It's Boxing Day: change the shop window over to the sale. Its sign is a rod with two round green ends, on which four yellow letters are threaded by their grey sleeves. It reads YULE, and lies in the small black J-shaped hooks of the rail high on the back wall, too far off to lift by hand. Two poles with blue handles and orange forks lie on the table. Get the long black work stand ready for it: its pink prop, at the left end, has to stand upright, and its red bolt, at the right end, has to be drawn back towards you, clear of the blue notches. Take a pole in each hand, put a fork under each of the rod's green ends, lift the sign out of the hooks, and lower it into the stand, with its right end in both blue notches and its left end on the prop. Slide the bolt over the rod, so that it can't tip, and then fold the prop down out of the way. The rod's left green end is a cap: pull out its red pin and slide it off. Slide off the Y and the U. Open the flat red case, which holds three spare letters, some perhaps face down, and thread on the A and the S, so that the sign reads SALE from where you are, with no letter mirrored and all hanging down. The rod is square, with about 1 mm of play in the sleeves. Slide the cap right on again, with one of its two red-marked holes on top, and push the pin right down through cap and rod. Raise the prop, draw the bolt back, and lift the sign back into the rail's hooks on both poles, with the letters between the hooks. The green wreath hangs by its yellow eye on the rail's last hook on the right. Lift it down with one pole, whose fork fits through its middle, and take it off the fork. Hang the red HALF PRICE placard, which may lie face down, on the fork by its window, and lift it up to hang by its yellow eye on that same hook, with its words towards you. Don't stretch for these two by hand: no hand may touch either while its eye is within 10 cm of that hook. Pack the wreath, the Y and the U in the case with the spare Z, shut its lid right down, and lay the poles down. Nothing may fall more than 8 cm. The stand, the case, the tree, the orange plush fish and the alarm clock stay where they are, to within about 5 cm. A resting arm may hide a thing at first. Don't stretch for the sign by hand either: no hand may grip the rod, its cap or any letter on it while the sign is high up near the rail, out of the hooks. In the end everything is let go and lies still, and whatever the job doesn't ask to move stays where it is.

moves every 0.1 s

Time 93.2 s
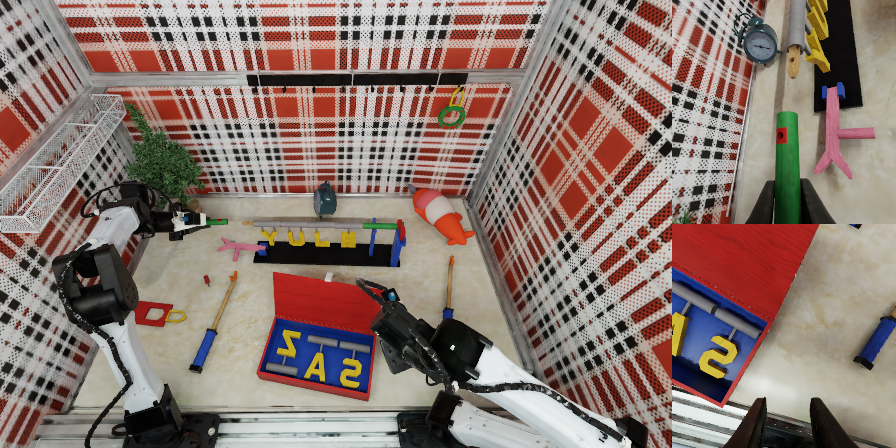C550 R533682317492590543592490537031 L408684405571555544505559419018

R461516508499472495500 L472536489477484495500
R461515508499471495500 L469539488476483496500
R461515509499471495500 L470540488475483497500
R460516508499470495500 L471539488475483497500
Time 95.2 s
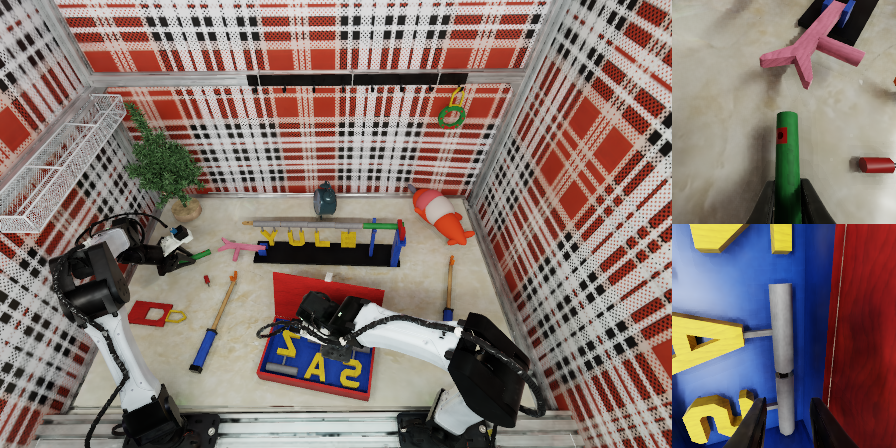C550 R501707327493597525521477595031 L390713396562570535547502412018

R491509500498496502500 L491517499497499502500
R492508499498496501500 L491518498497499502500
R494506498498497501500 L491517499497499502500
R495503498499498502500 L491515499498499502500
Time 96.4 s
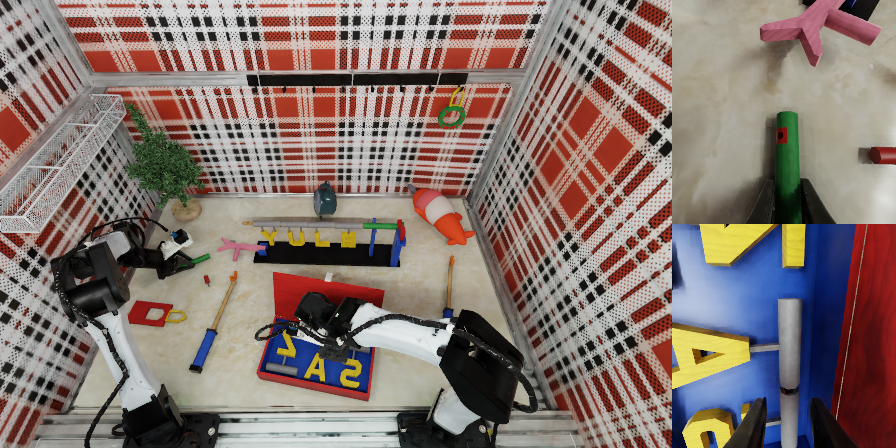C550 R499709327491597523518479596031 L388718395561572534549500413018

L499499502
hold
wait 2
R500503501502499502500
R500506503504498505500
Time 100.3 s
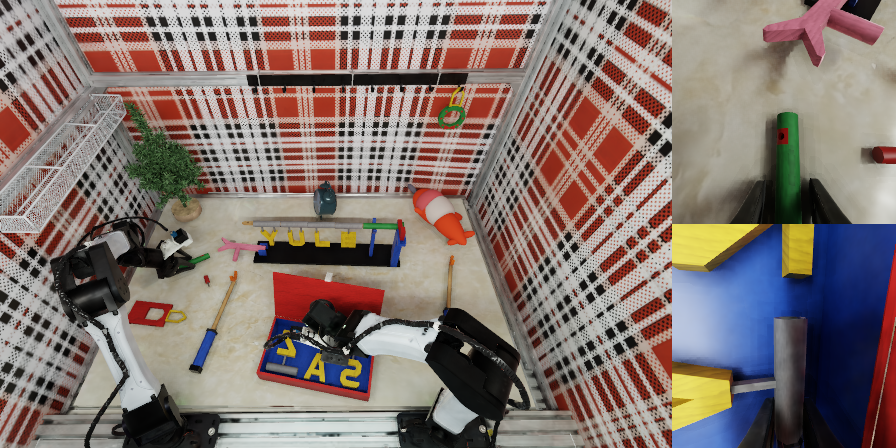C550 R497718330481594528516474595019 L388718396561572534548500413032

R501500500500500500495
R501490500500500500506 L492491494
R501481500 L484482489
R501468500 L481470485502500502500
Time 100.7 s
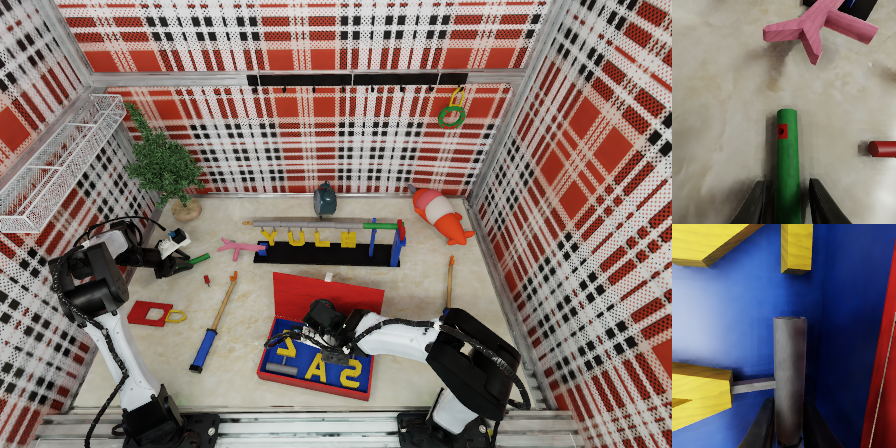C550 R498718330483595527516475596019 L386717395561572534548500412032

R498456500 L481462482503500504500
R495445502502500503500 L503461486508501508500
R495441503502501504500 L524461492512503512500
R497451501502501503500 L528471496512502512500
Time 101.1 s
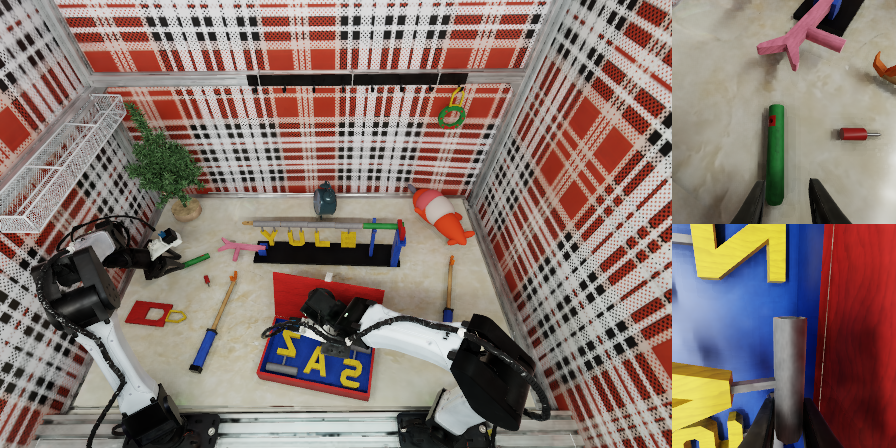C550 R498705330483594528517475595019 L387707390558572538547508412032

R502452501502503503500 L529478504512502514500
R506451501501505504500 L524483508512499515500
R507445503502506506500 L521484506512497515500
R507440504503507508500 L521480507514497515500
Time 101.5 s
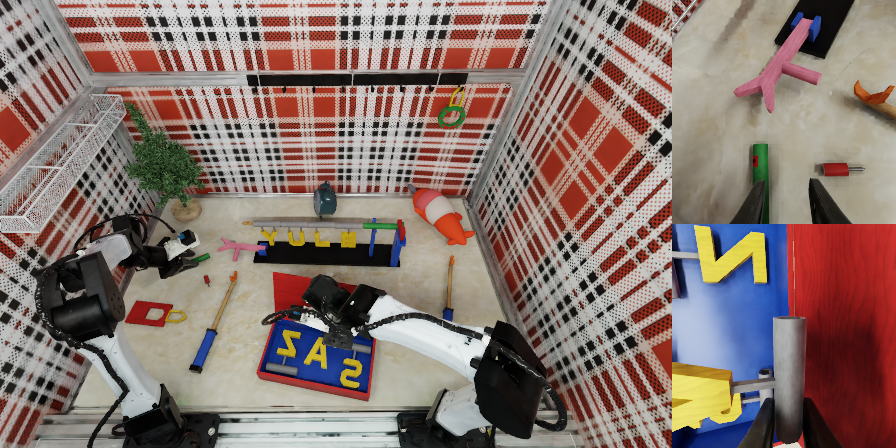C550 R500694331483594529521475594019 L398704389553573542542521411032

R507441503503508509500 L520477509515497516500
R508442502502508508500 L520478510515496516500
R511444502502509509500 L520478510515496516500
R514444503502509509500 L521478509516495515500
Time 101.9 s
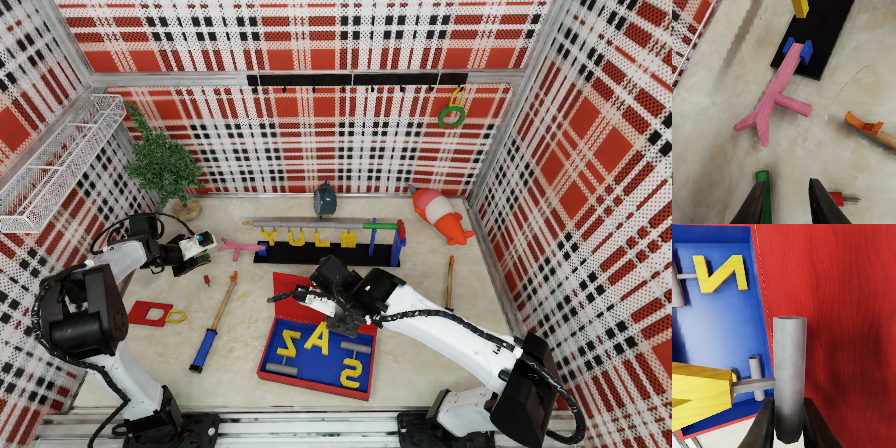C550 R503679334481593533530474592019 L409700389545574550536536414032

R516445503502510510500 L520478509516495515500
R521448505503511511500 L520477510517495515500
R525453506503512512500 L519475511517495515500
R529458506503512513500 L518475510517494514500
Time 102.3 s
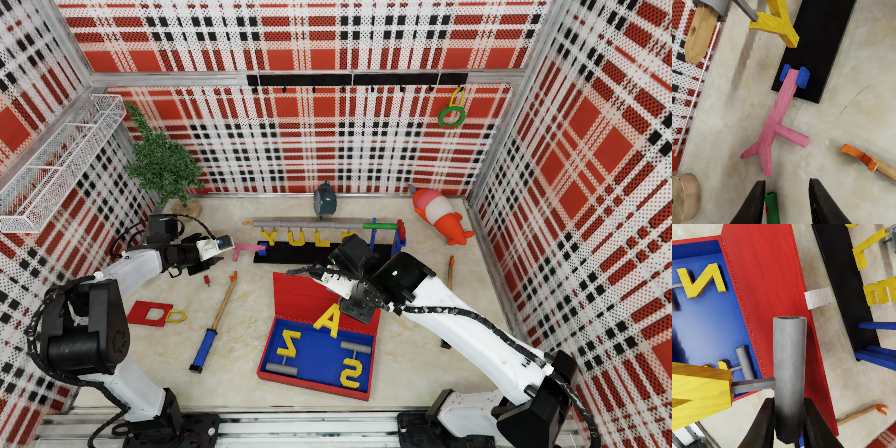C550 R511668338480591537544474586019 L419696389538573557528550418032

R531464508504512514500 L518474510517494514500
R531470510504512515500 L519473509518493513500
R529474511505510514500 L518473510518493513500
R529481512505509514500 L518473509518493512500
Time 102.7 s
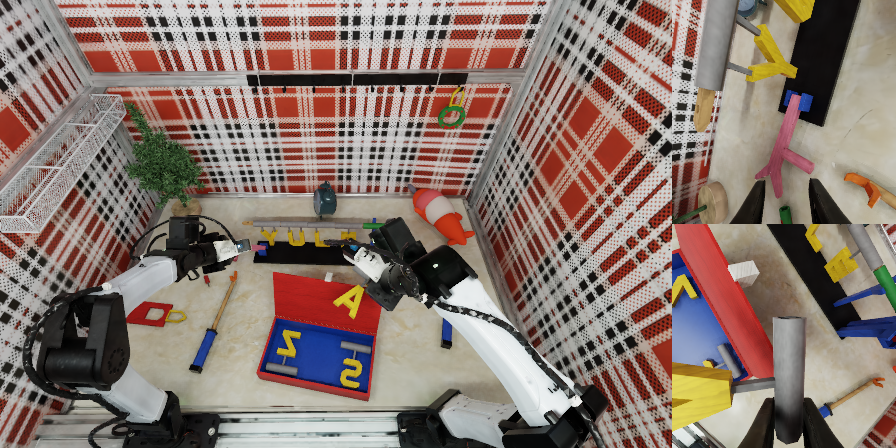C550 R524661342478588543561478576019 L429693389531570565519562424032

R529487512505508513500 L517471510519493512500
R529489514506507513500 L516471509519493512500
R527486516508507514500 L518469509520493512500
R526485518510507514500 L519467509521493512500
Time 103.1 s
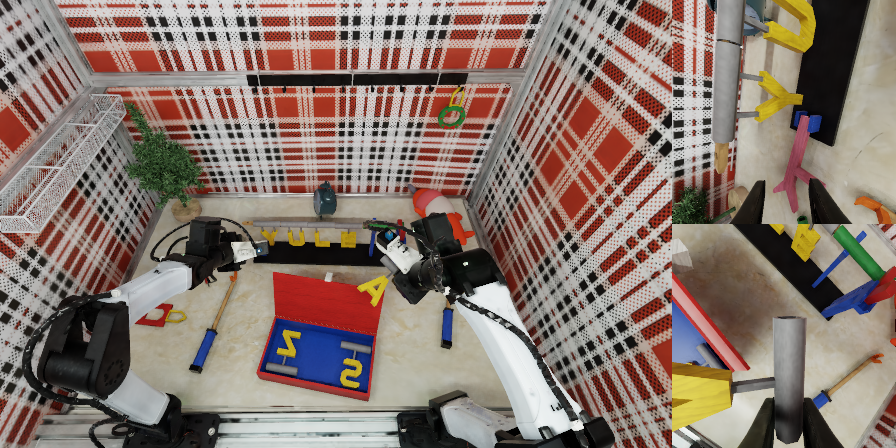C550 R539662346479586546575484564019 L439690390524565572510572432032

R523485518510506514500 L517467508520493511500
R521487519511506514500 L519465508521493512500
R518488519511506513500 L518465508522493512500
R513489516511505512500 L516465508521493511500
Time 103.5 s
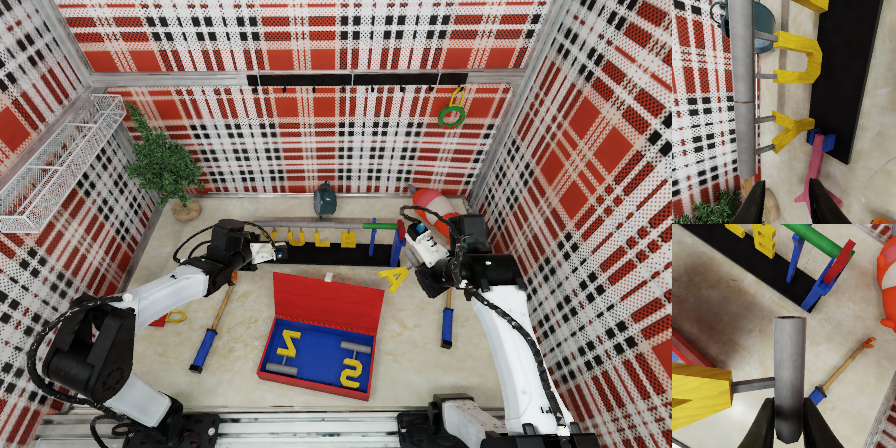C550 R550664351478583551585491552019 L450686390519558580500581441032

R508489515512505511500 L507472515518493508500
R504490514512505511500 L498481520514492505500
R503489513512505510500 L496486523511493503500
R502487513512505509500 L496485522510493501500
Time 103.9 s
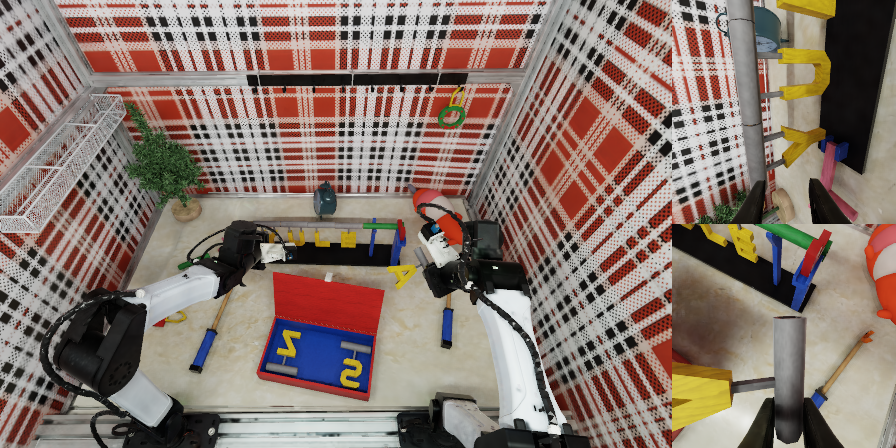C550 R555667353477580555590496544019 L453686393515554583494584446032

R499485512511503507500 L497480518511494500500
R498484510511502506500 L496478514511494499500
R498485510510502506500 L496478511510495499500
R500486509510503506500 L496479509509495498500
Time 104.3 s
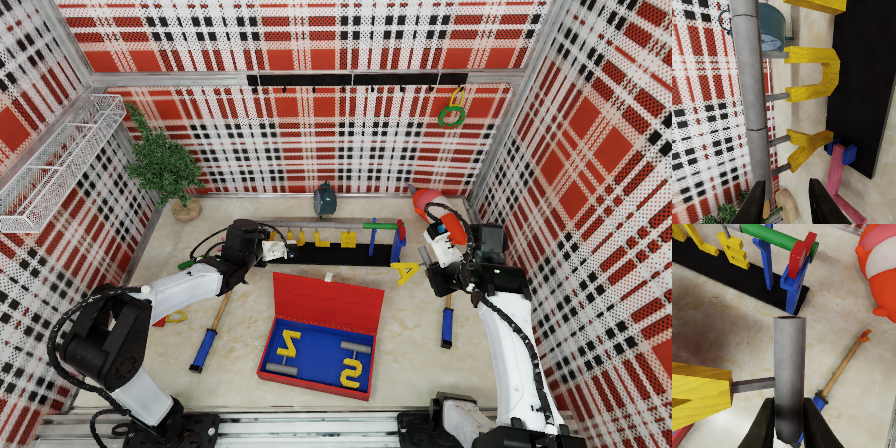C550 R556668354477578558592498539019 L453686395514552584494585448032

R500487510510504507500 L496480508508495498500
R499486509510503506500 L496481508508495498500
R497484508510501505500 L496481508508495498500
R495482508510500504500 L496482507507496498500
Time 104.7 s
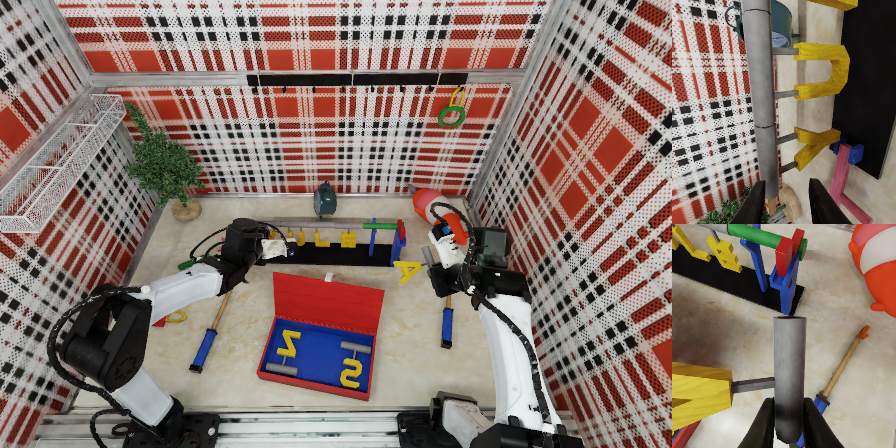C550 R558670355477577560594501535019 L453684396512550586495587450032

R494481507509499503500 L497486505505497498500
R494482506509498503500 L498490503504498499500
R494482506508498502500 L499494501
R494482506508498502500 L500496500
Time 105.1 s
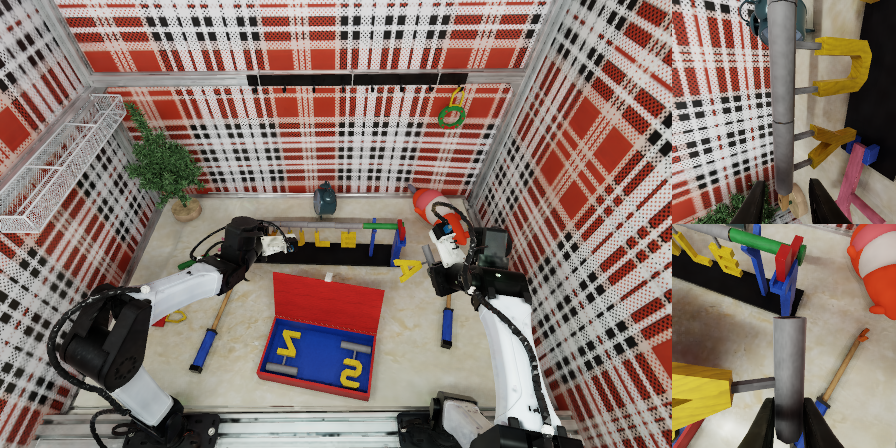C550 R558669355476575561594501535019 L452682397511546588497589454032

R495484505507498502500 L500498499
R496487504506499501500
R497491503504499501500
R498494502
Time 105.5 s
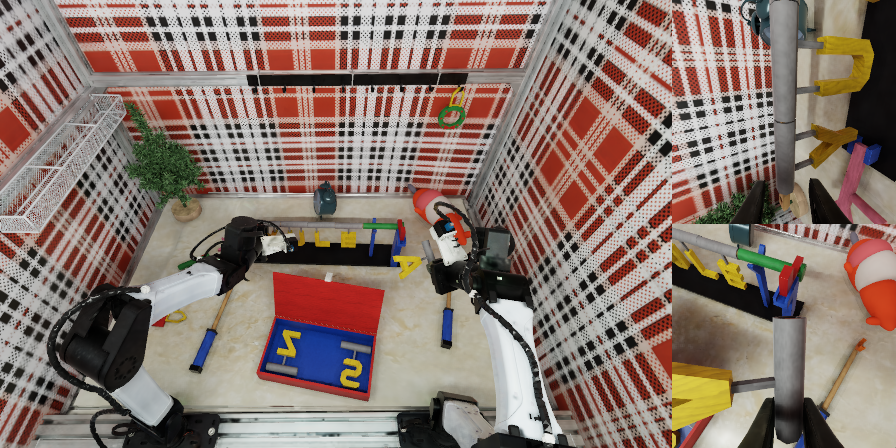C550 R557666356475571565593501536019 L452681398511546588497589454032

R500497501
hold
hold
L500502499
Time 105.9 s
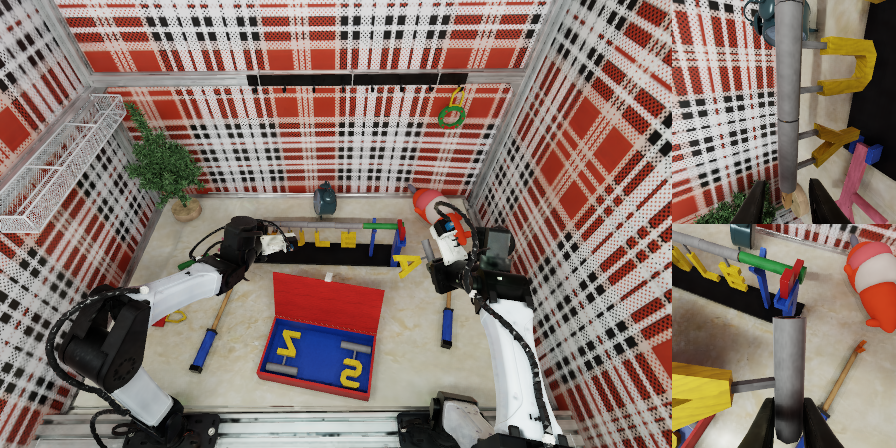C550 R557665357474571566593501536019 L452681397511545589497589455032

L500503499
L500503499
L500503499
L500502499
L499506506499499500508
L497508513500499500508
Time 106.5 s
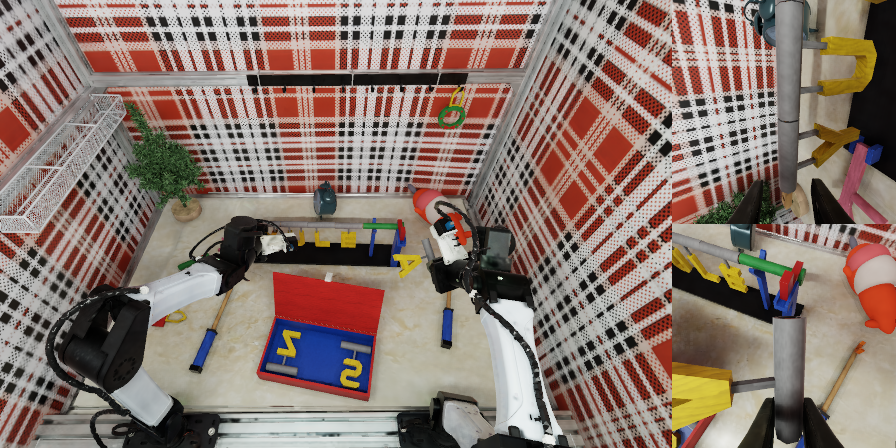C550 R557665357474570566593500536019 L452681397511545589497589455035

L498509515500499500505
L498510519
L498509518
L500507518
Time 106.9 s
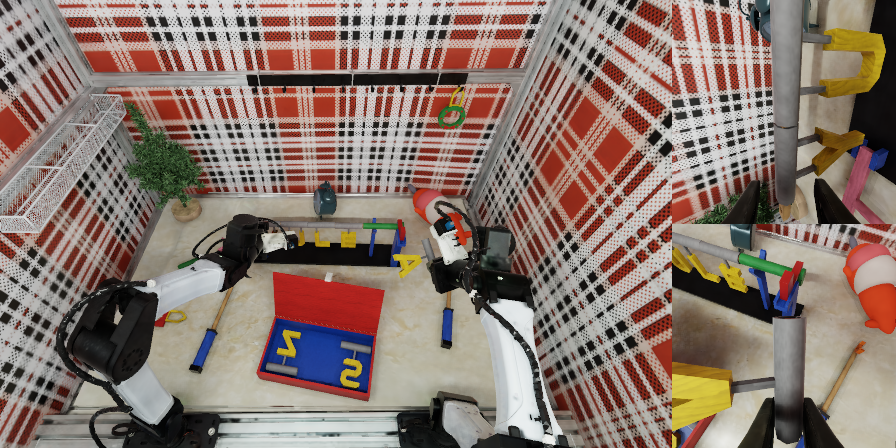C550 R557665357474570566593500536019 L451683401509546588498589454040

L500506514
L501506513
L500507513
L500507515
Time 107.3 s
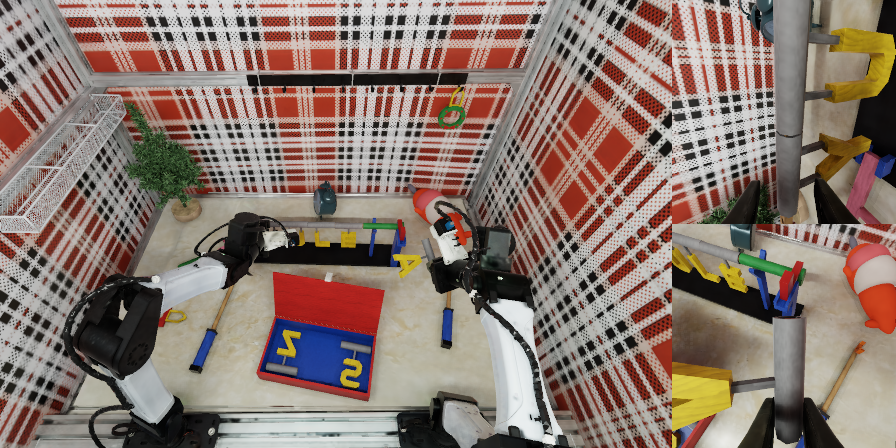C550 R557665357474570566593500536019 L452683403509545589498589455040

L500508515
L500507513
L500506510
L499505508
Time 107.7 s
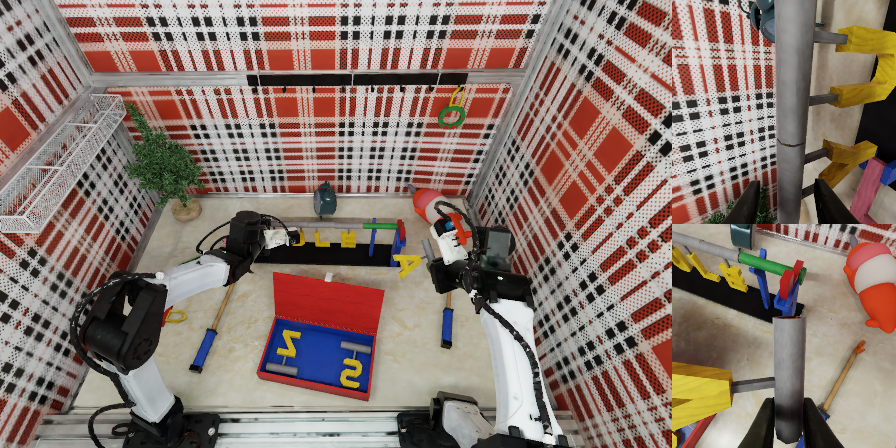C550 R557665357474571566593501536019 L452684405509545589499589455040

L499505507
L499505507
L499505507
L499505506
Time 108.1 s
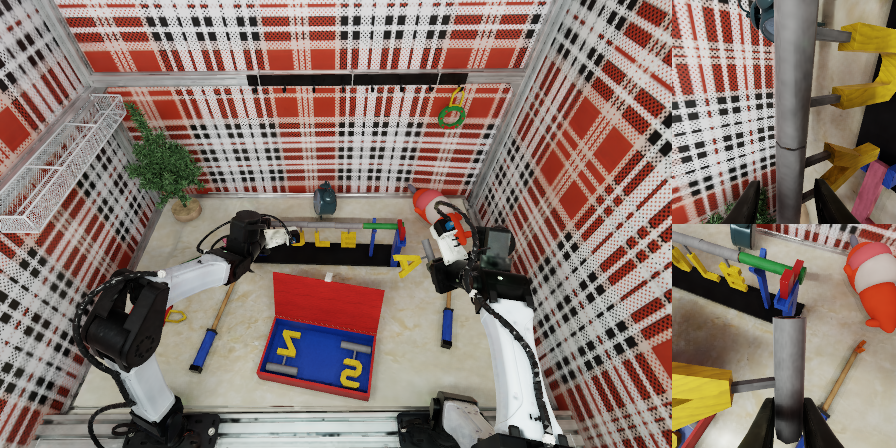C550 R557665357474571566593501536019 L452685406509545589499589454040

L499503503
L500500501
hold
hold
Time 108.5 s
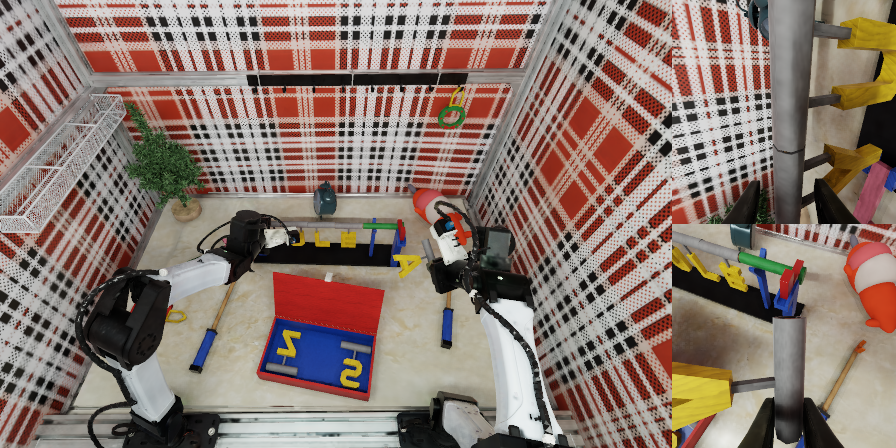C550 R557665357474571566593501536019 L452685406510545589498589455040

hold
L500500500500499500495
L500500500500499500495
L500500500500499500495
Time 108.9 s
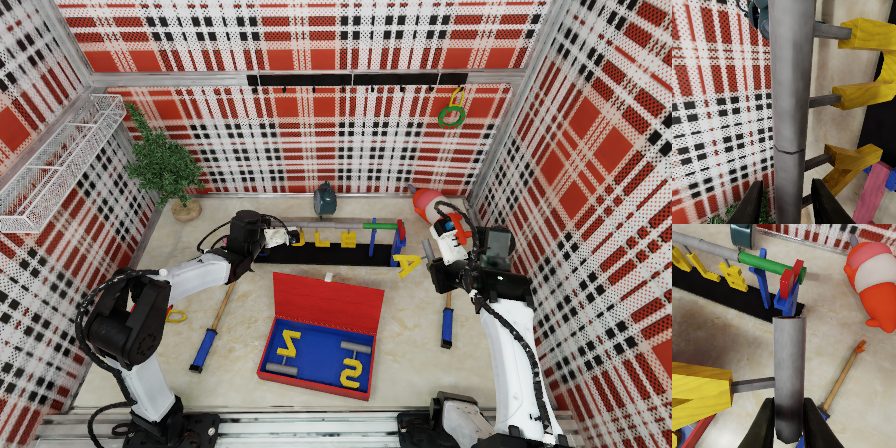C550 R557665357474571566593501536019 L452685406510545589498589455035

L500500500500499500495
L500501500500499500495
L500501500500500500495
L500501500500500499495
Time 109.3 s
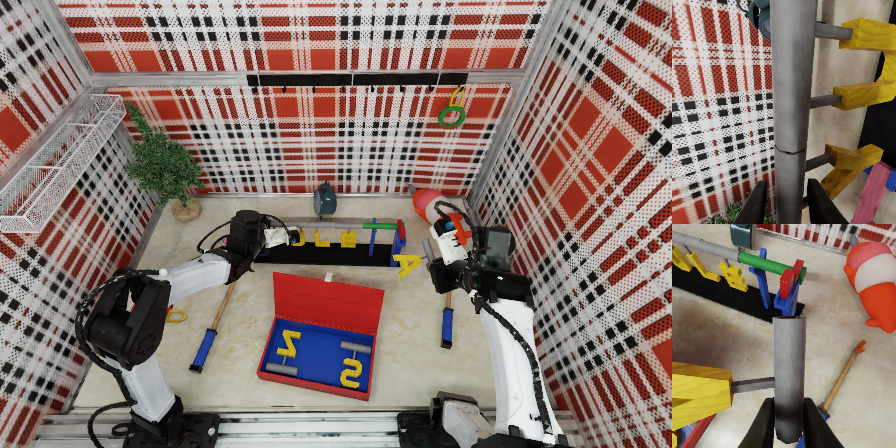C550 R557665357474571566593501536019 L452685407510545589498589455029

L501501500500500499495
L500501500500500500495
L500501500500500500495
L500501499500500500495
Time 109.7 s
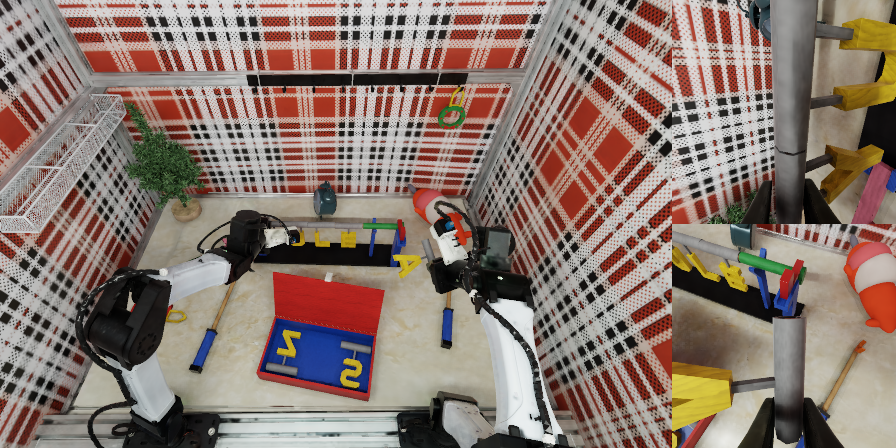C550 R557665357474571566593501536019 L452685407510545589498589455021

L500501499500500500495
L500501499500500500495
L500500499500500500495
L500501499500500500495
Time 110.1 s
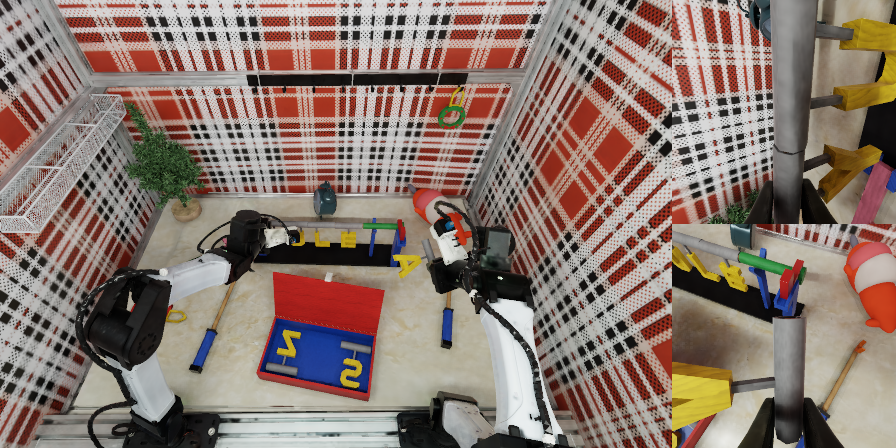C550 R557665357474571566593501536019 L452685407510545589498589455019

L500501499500500500495
L493501499500500500508
L486500500
L473501500
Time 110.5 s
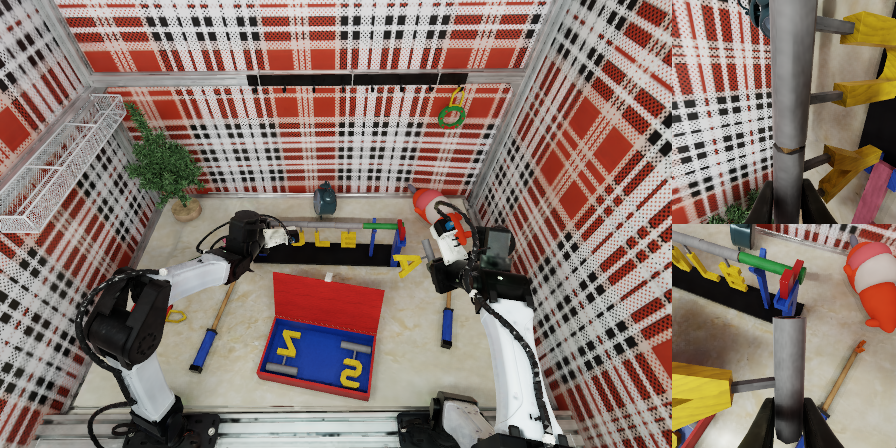C550 R557665357474571566593501536019 L451685407510544589499590455019

L464500500
L458500498
L455500498
L456501497
